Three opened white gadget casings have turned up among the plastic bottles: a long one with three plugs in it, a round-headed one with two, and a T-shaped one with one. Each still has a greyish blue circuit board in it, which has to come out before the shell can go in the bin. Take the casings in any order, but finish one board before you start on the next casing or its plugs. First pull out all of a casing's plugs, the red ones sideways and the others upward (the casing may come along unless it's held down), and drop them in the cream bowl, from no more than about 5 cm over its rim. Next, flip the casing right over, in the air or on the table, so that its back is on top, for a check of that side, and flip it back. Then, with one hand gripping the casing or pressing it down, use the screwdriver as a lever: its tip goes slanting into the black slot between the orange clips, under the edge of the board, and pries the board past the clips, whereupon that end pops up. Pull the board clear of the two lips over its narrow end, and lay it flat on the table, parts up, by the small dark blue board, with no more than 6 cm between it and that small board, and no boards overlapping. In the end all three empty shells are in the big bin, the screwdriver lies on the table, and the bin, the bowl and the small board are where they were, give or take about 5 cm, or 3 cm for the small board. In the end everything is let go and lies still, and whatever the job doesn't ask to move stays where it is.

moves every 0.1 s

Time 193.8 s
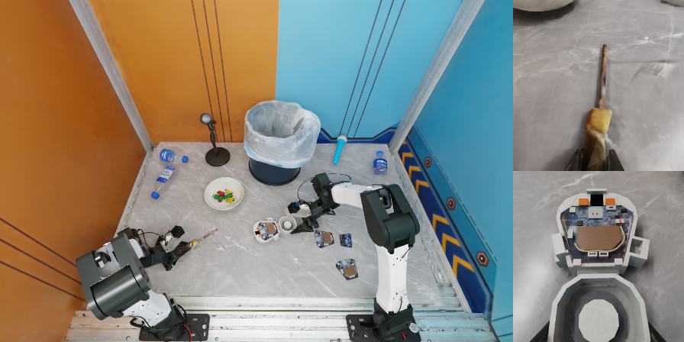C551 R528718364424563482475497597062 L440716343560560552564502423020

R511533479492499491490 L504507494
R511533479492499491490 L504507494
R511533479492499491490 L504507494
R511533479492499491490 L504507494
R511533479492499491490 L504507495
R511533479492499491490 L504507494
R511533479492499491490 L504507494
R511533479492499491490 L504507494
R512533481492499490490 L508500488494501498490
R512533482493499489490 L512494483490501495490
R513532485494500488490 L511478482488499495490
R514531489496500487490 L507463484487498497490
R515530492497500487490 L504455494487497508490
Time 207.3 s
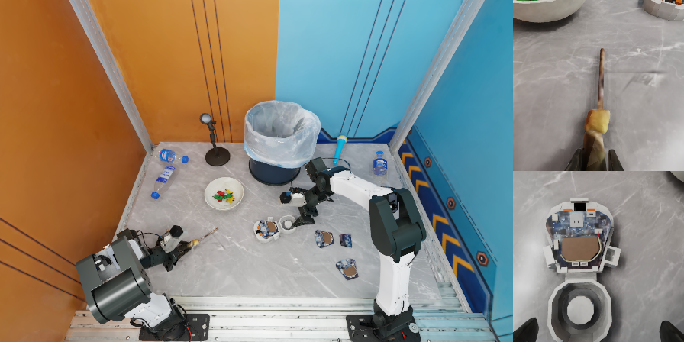C551 R526707368441580491479496598092 L441714342563557553565499424019

R446496472496499490500 L499506502502501500526
R448502475496499494500 L500501501501501499526
R460512478493500499500 L502495497499500497522
R467521482492500503500 L505491493496500495500
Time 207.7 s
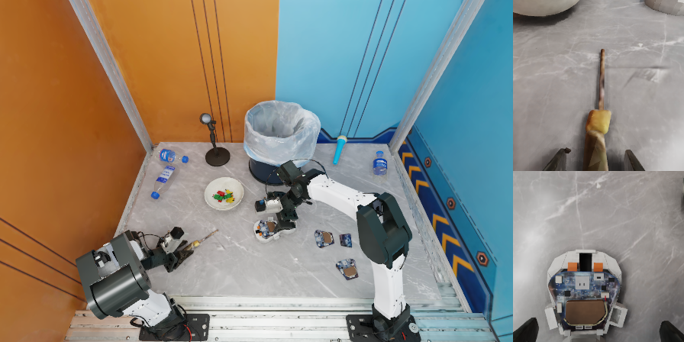C551 R511706363450586493475493597092 L441715342563557553565498424043

R477523482490500504500 L507475491495500494500
R481521481490499504500 L507458490494500494500
R487517478489498504500 L502442498498500497500
R489514476489497504500 L498436503501500499500
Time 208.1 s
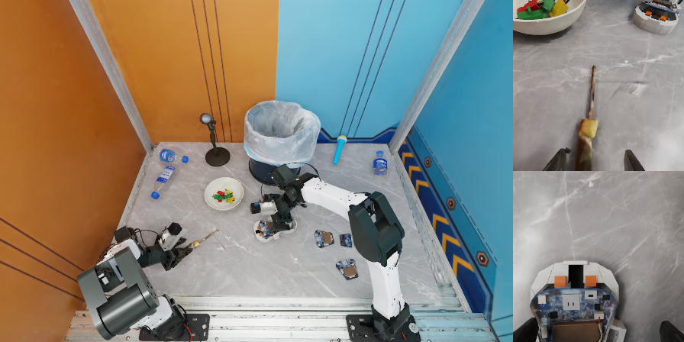C551 R508710364450587494477493597092 L442704341564557552565496424043

R492512476489497504500 L497449505503500500500
R494510477489498504500 L496462506504500501500
R494510477488498504500 L498478503
R494509478488498504500 L498485503
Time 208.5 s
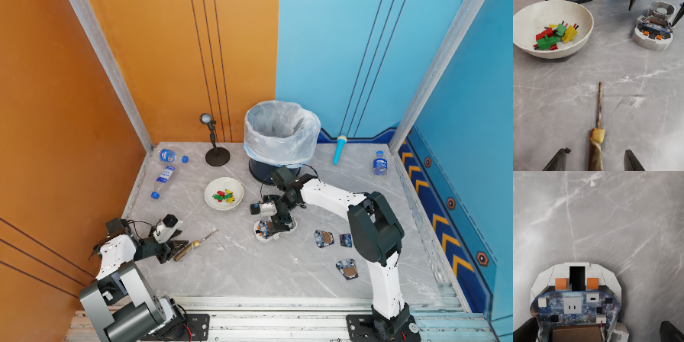C551 R508711364450587494476493597092 L441695342563557553565500424043

R494508478489498504500 L498488503
R494508478489498504500 L498488504
R494508478489498504500 L498488504
R494508478489498504500 L497488504
